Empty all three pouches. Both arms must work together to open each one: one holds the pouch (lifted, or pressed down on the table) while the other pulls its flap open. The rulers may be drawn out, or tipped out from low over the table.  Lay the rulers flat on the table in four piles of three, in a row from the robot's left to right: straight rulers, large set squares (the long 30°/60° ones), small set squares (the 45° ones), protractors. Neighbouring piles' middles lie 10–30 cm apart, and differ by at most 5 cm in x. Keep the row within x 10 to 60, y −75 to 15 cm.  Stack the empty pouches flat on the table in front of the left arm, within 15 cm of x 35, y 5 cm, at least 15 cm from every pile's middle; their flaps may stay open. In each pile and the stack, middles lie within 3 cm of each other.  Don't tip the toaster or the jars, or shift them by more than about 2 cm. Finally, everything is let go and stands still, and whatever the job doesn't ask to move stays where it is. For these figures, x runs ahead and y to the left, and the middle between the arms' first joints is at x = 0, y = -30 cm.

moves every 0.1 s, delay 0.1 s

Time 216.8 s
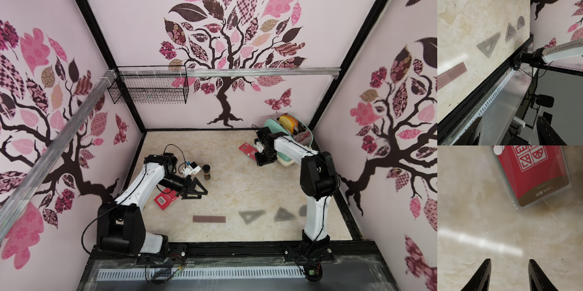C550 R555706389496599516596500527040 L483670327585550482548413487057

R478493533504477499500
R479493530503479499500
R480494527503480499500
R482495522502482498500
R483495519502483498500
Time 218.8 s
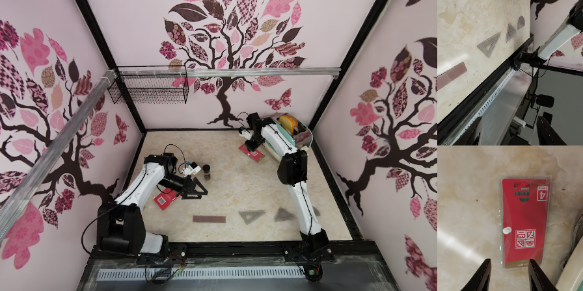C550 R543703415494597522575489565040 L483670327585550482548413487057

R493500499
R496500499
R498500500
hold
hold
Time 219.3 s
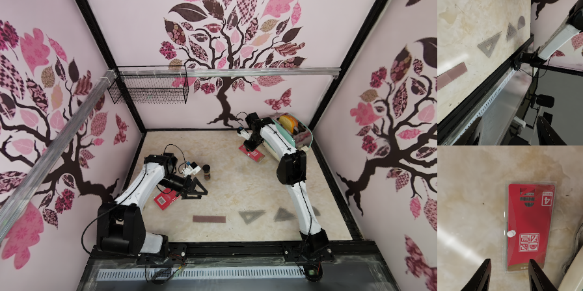C550 R541703415492597522573491568040 L482670327585550482548413487057

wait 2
R501507502
R500514504
R500529508
R499542510
R500545508
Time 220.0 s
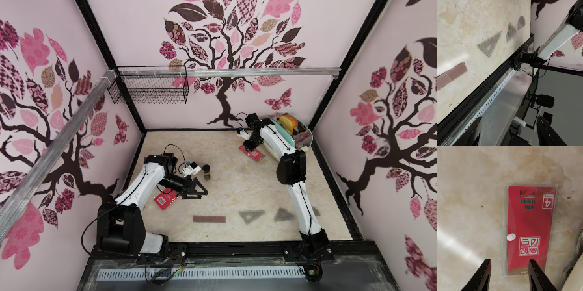C550 R541706416492597522573491568040 L482670327585550482548413487056

R499539507
R499524506
R498513507504501501500
R499510506503501501500
R500510504
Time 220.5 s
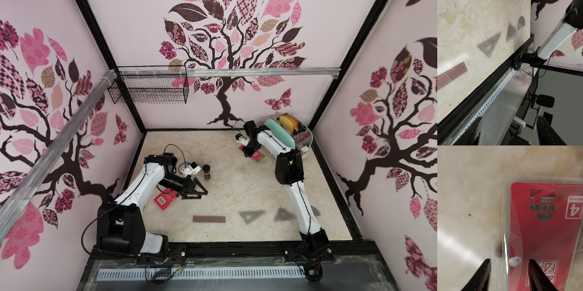C550 R541719416493598520573492568040 L482670327585550482548413487056

R500505504
R500505503
R501504501
R501504500
R501505500500500500494
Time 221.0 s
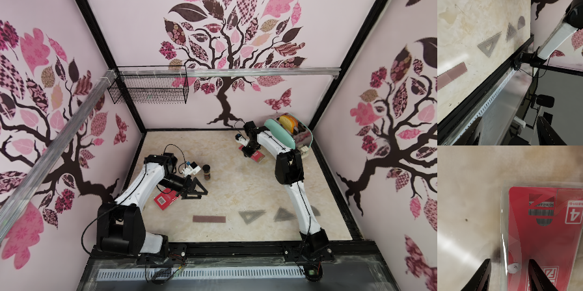C550 R540720417492597522573491568040 L482670327585550482548413487056

R501504500500500500494
R501504499500500500488
R501504498499501500488
R500504496499500500488
R500504495498500500488
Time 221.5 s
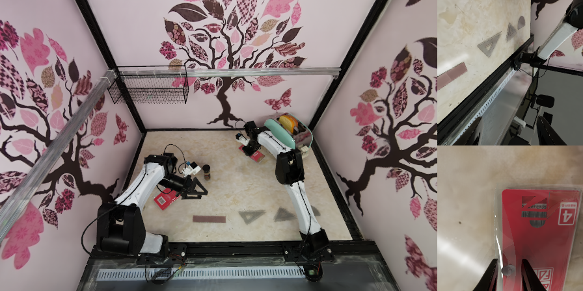C550 R541719419492597524574490567024 L482670327585550482548413487056

R501504496498500500488
R502505497498500499489
R502505497498500499494
R501504497498500499494
R502494495498500499494
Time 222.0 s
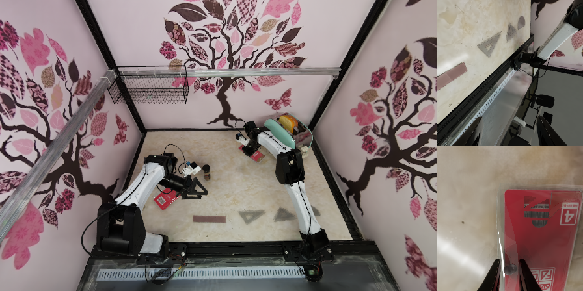C550 R540719418491597524573490567020 L482670327585550482548414487056

R502483495499500500504
R503473494
R503463492
R503454491
R502445493
R500449499504500501500
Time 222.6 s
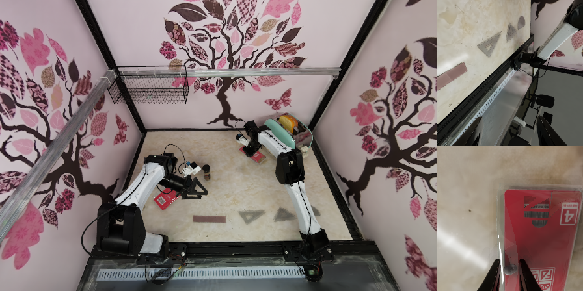C550 R541718415493598519573492568020 L482670327585550482548414487056

R499456504506500501500
R499464505506500501500
R499467506507500502500
R498468509508500502500
R498469509508500502500
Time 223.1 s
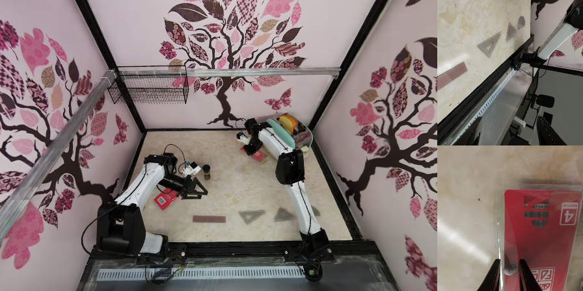C550 R542713413493599516573494568020 L482670327585550482548414487056

R498469509508500502500
R498471509507500502500
R499478507506500501500
R500490504503500500500
R501502499
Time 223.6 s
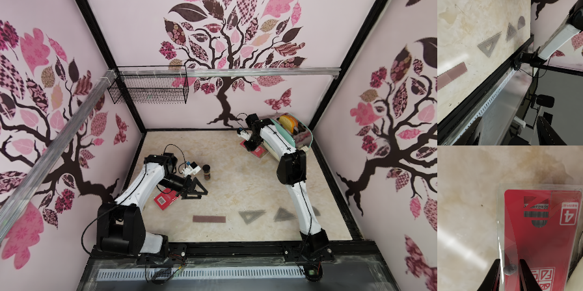C550 R541704415491597523573491567020 L482670327585550482548414487056

R502509499
R502509499
R502509499
R501509499
R500509499
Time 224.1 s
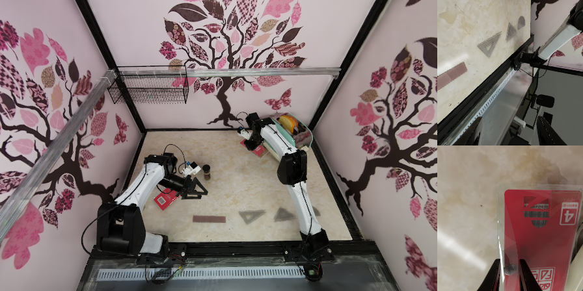C550 R541703415492597524573490567020 L482670327585550482548414487056

R500508498
R500508498
R501508499
R500505500
R500504501
R499504501
R500504501
hold
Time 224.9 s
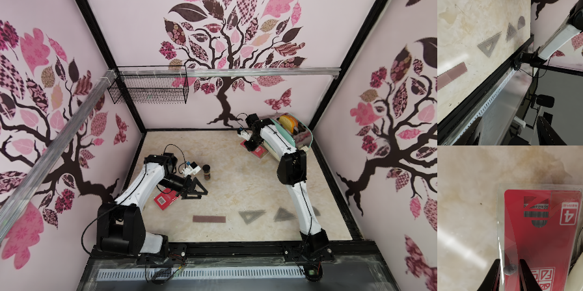C550 R542705415492597522573491567020 L482670327585550482548414487056

R499498501
R499497501
R499497501
R500497501
R500497501
R499497501
R499497501
R499497501
R498495493501496501500
R495493484501492501500
R492488470500486501500
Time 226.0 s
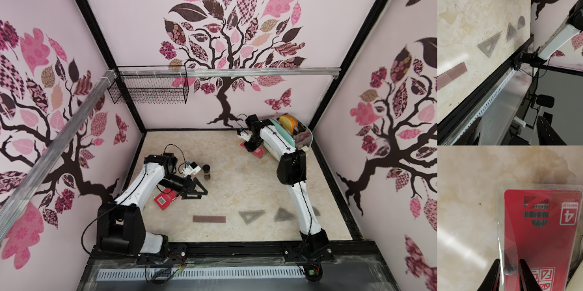C550 R542708414493598520573491568020 L482670327585550482548414487056

R487475464503481503500
R483468471505481504500
R481467470506479505500
R482473468505478504500
R487482466502480503500
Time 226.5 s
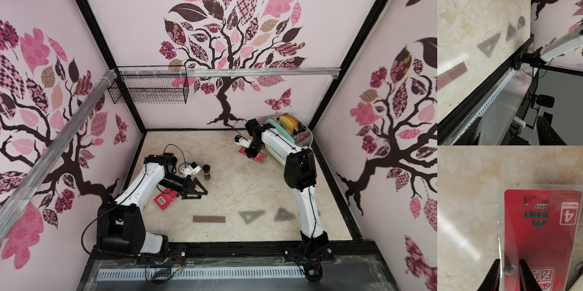C550 R539704401489598518558492581020 L482670327585550482548414487056

R486482464501479503500
R485480462502478504500
R488482466502481504500
R486480463502479504500
R485480462503477504500
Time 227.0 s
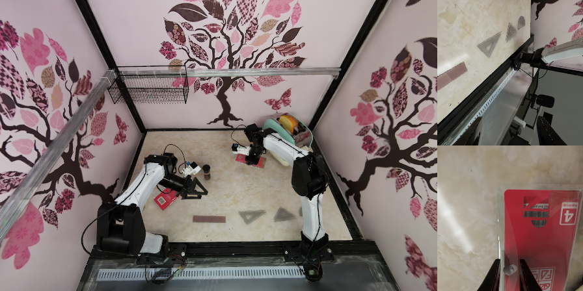C550 R535700388485598514539493592020 L482670327585550482548414487056

R488484466502481504500
R488484462502479504500
R488483460502478504500
R490486465501481504500
R488484462501479504500
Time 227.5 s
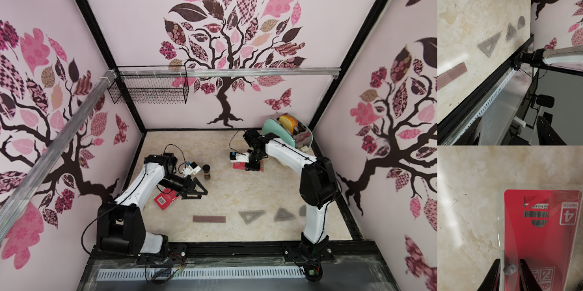C550 R531696376480597513516491598020 L482670327585550482548414487056

R488484459501478504500
R492488463501481503500
R491486460501479504500
R491486458502477505500
R490486451502474505500
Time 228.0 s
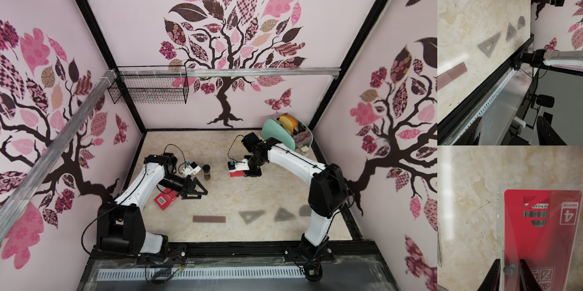C550 R526691363474596510490487599020 L482670327585550482548414487056

R488485448503472505500
R487484449504471506500
R489486450503471505500
R490487451503472505500
R491488452503472505500
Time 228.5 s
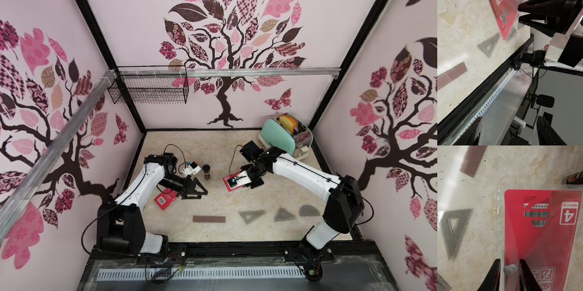C550 R521686347468594507462481590020 L482670327585550482548414487056

R493489452504472505500
R494490453504472505500
R494490454505472505500 L504499497499501497500
R494490455505472505500 L508497494498503495500
R494491455505473505500 L516495489496505490500
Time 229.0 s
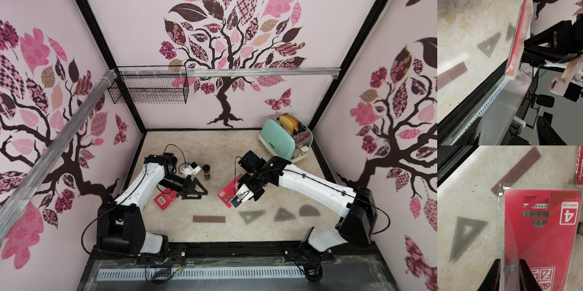C550 R516681331461592503435471570020 L483670327585550482548414487056

R494491456505473505500 L523492485495507486500
R494491457505473505500 L523493486494506485500
R494491458505473505500 L520493490495505486500
R498495469503481503500 L521497495497502489500
R502498480500488502500 L525502496499500492500
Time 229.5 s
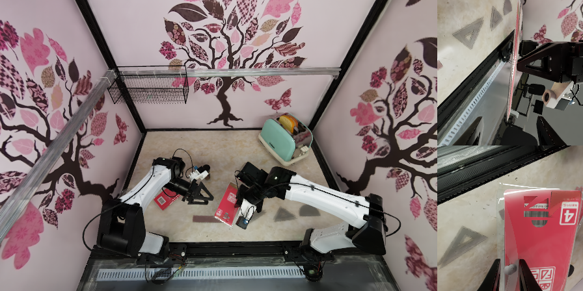C550 R512677314456590497417460539020 L490669320587539472537408488056

R504501489499494501500 L520502498499499495500
R505502492498497500500 L519499501500497496500
R505502492497498500500 L519498505500497496500
R504501492497498500500 L519501503499497496500
R504500493 L515499504499498497500
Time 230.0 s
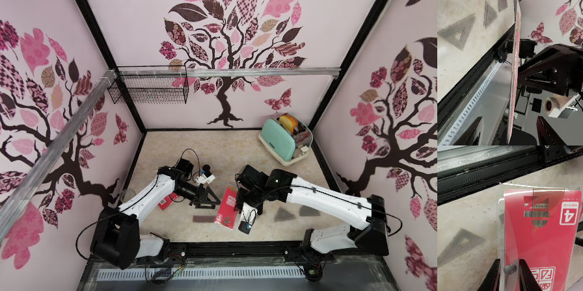C550 R512677311455589496415459533020 L497672316588537470535407488056

R503500495 L513498506500498497500
R503501496 L512497506500498497500
R502501498 L512499502500499497500
R502501499 L511499501
L511499502
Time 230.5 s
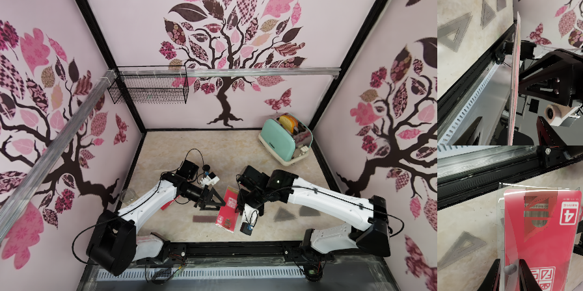C550 R512676310455589493415459533020 L501673316589535470534407491056

L511500503502499498500
L509500504502499498500
L506499505503498499500
L503499506503498499500
L502498505503499499500
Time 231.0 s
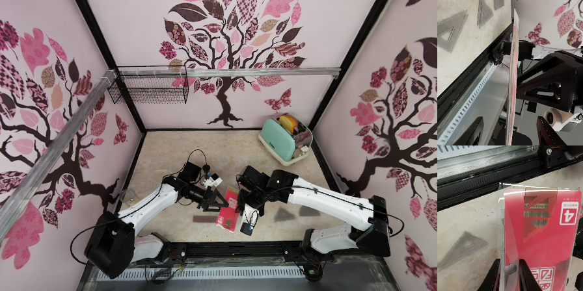C550 R513677310456589493414460533020 L504673315589534470533406492056

L502499505
L502500505502499500494
L502500504502499500494
L501500503502499500488
L501500502501500500488
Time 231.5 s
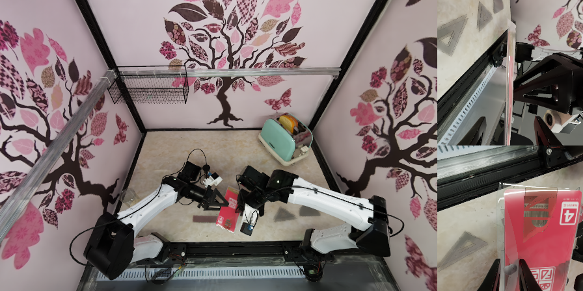C550 R513677310456589493414460533020 L504673316590534471533406490051

L500500501500500500488
L500500500500500500488
L500500500500500500488
L500500500500500500488
L500500500500500500488
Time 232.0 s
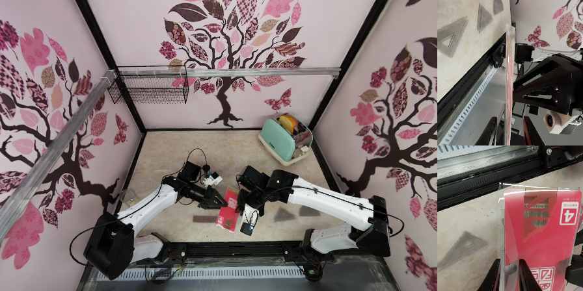C550 R513677310456589493414460533020 L504673316590534472533406490025

L500500500500500500488
L500500500500500500490
L500500500500500500492
L500499499500501499494
L500499499500501499495
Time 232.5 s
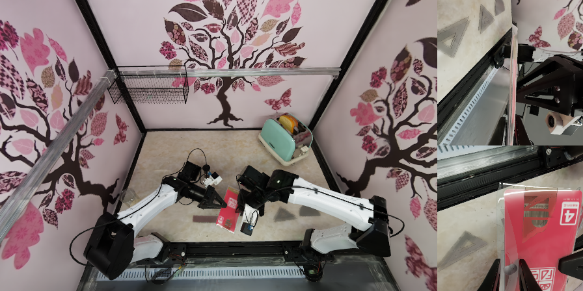C550 R513676310455589493415460533020 L504673316590535473533406489009

L500499499499501499495
L500499499499500500495
L500499499498500500504
hold
hold
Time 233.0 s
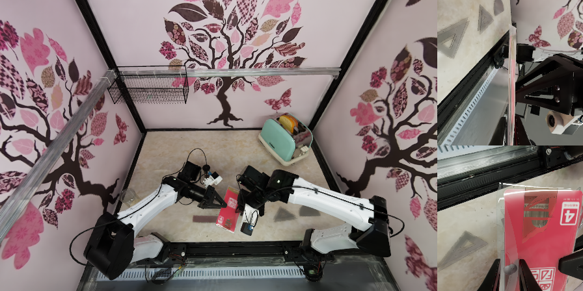C550 R513676310455589493415460533020 L504673316590535472533406488009

hold
R500500500503500507500 L500500500498500497500
R501500500505500514500 L499501500497500495500
R502500500507500521500 L499503500497500493500
R500497499508499524500 L499502500496500492500
R499496501509499524500 L498502501496500492500
